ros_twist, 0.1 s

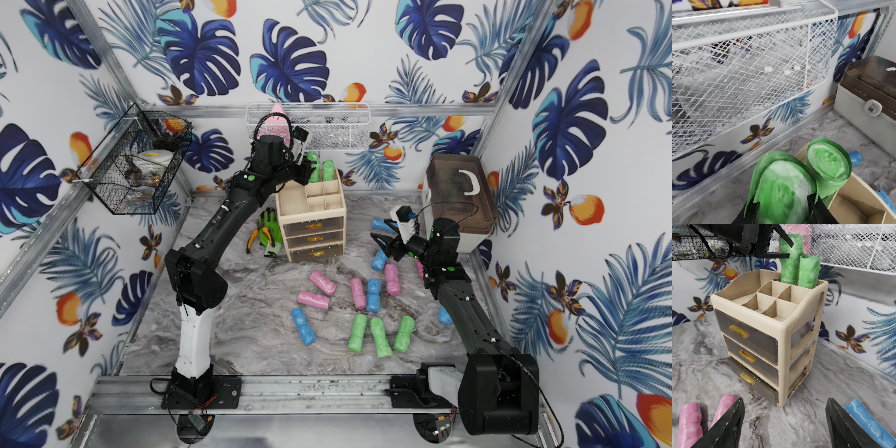R 361 -185 264, 67 72 -19, 74 -68 1, 61. L 559 12 337, 74 -57 -36, -61 -79 2, 25. Camera -116 -58 886, 62 0 -78, 0 -100 0

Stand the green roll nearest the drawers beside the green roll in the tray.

right_twist: {linear: {x: 0.064, y: -0.034, z: -0.050}, angular: {x: -0.33, y: 0.13, z: 0.04}}
right_gripper: {position: 0.062}
left_twist: {linear: {x: 0.000, y: 0.000, z: -0.015}, angular: {x: 0.06, y: 0.03, z: 0.02}}
left_gripper: {position: 0.000}
